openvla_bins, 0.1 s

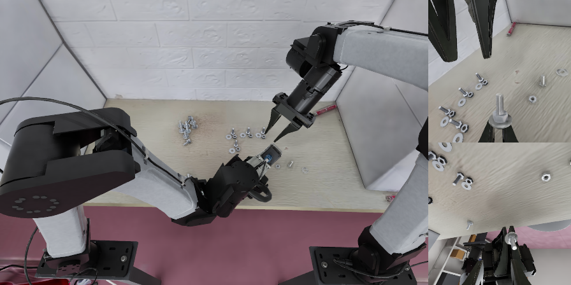R 147 -20 555, -47 70 53, 74 65 -20, 28. L 117 46 582, 57 -43 70, 69 72 -12, 9. Camera 569, -1 -60 -80

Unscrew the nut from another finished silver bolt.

128 128 127 128 128 127 77 130 125 126 135 134 117 0
